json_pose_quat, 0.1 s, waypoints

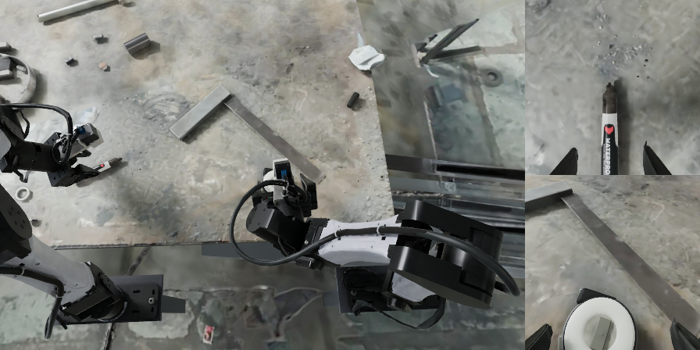R 241 -70 53, 86 7 -51, 11 -99 5, 91. L 304 363 51, 20 -47 -86, -91 -42 2, 49. Camera -35 -13 881, 34 -2 -94, -4 -100 1
{"right": {"position": [0.241, -0.070, 0.053], "rotation": [0.004, -0.868, -0.061, -0.493], "gripper": 0.091}, "left": {"position": [0.304, 0.363, 0.051], "rotation": [0.151, 0.813, -0.518, 0.219], "gripper": 0.049}}

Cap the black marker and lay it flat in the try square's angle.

{"right": {"position": [0.261, -0.072, 0.092], "rotation": [0.035, -0.862, -0.047, -0.504], "gripper": 0.092}, "left": {"position": [0.304, 0.363, 0.052], "rotation": [0.152, 0.814, -0.516, 0.220], "gripper": 0.050}}
